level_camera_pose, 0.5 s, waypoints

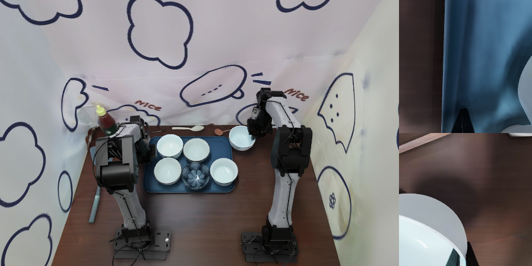R 262 847 568, -9 99 -3, 99 9 -5, 7. L -194 908 471, 16 99 -1, 98 -16 14, 0. Camera 925, 2 82 57, 100 -2 0
R565712392491599497599509495007 L452727368516599499598484514000

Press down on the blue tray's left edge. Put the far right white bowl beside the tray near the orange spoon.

R566714393491600498600509498000 L448729369514599500598486513000
